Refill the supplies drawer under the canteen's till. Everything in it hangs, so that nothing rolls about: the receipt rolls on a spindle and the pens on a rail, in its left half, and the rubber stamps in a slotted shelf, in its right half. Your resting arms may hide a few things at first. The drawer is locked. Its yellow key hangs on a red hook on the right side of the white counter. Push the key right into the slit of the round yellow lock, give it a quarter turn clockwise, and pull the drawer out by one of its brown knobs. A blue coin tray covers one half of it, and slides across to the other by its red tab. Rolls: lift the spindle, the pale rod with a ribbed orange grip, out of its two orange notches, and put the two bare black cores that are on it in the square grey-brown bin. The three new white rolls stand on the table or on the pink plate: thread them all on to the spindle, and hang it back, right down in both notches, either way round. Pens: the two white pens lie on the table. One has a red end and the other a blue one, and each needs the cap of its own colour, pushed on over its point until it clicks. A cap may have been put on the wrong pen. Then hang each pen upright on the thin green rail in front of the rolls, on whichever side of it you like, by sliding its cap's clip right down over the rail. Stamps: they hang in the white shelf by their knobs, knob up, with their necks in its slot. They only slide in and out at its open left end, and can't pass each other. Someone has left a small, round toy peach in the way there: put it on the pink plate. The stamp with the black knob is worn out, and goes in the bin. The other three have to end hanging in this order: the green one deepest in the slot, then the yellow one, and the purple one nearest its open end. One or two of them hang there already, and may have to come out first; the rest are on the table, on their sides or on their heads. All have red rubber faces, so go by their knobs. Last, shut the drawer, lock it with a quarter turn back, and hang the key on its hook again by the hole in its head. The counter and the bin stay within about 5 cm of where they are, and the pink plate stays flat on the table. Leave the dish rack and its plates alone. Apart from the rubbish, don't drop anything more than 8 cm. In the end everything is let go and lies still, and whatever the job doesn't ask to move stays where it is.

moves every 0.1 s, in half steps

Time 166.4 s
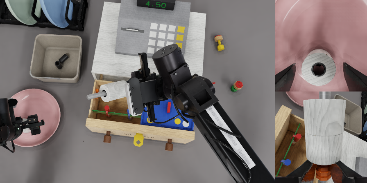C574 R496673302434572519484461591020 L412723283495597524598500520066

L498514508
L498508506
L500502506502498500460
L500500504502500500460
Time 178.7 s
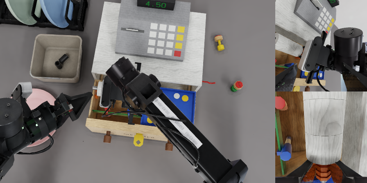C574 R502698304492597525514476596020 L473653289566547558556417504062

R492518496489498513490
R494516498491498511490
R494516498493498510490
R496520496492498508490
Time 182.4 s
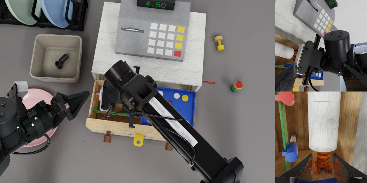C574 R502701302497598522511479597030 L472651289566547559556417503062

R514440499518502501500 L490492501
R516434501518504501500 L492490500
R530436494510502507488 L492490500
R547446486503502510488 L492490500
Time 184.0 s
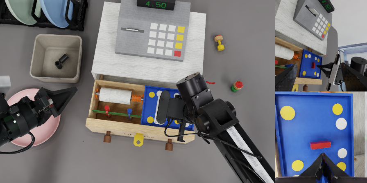C574 R532693293480594528518476595000 L467644289566547559556417504062

R502506502506498504500 L496496500
R502506502506500504500
R502506502504500504500 L498498502
R502504504504500504500 L498498502
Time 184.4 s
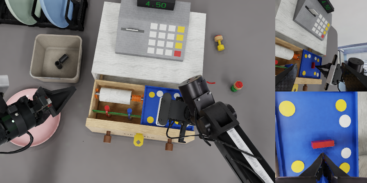C574 R533696293479594528519476595000 L466643290566547559556417504062

R500502502
R498496502
R498492502
R498492502
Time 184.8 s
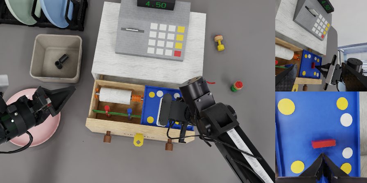C574 R534697293479593529519475595000 L466643290566547559556417504062

R498492502
R498494502
hold
hold
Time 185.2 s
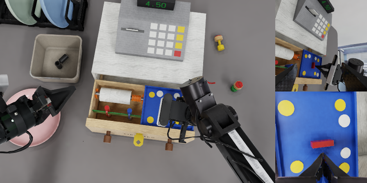C574 R533696293478593530519474595000 L466643290566547558556417504062

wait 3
R488500503
R476500505
R458500508
R448502511
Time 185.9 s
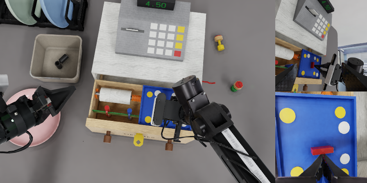C574 R528695294478593530517474595000 L466643290566547558556417504062

R435502511
R428502510
R446502507
R444502507
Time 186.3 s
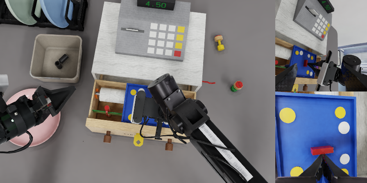C574 R516695295478593530517473595000 L466643290566547558556417504062

R436502509
R444502507
R446502507
R448502507
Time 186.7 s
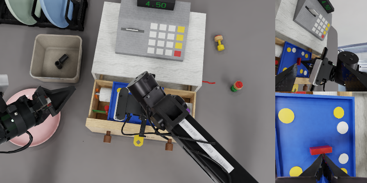C574 R505695297478593530517473595000 L466643290566547558556417504062

R444506505
R468506504
R474506503
R476504503
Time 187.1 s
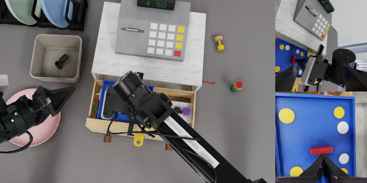C574 R498695298478593530517474595000 L466643290566547558556417504062

R472506503
R476506503
R480506503
R482506503
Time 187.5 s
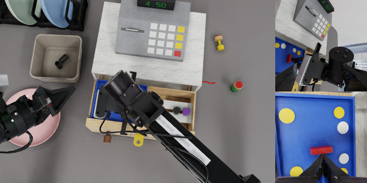C574 R494695298478593530517474595000 L466643290566547558556417504062

R484506503
R484506503
R484506503
R486506503
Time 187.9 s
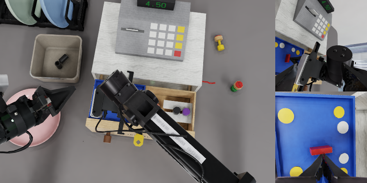C574 R492695298480593530518473595000 L466643290566547558556417504062

R486506501
R486504501
R486504501
R486504501
R486504501
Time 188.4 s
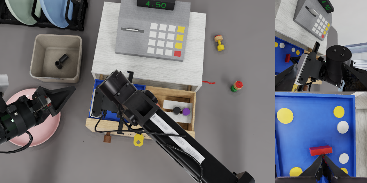C574 R492696299480593530518473595000 L466643290566547558556417504062

R486504501
R486502501
R486500499500498506500
R486498499500498506500
R486498499500498506500
R488496499500498506500
R488496499500498506500
R488498499500498506500
R488496499500498506500
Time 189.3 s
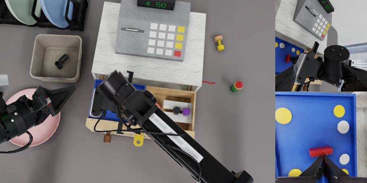C574 R493696299481593530519473594000 L466643290566547558556417504062

R488496499500498506500
R488496499500498506500
R488496499500498506500
R508474492500498506500
R529454482500496506500
R541444478498496504500
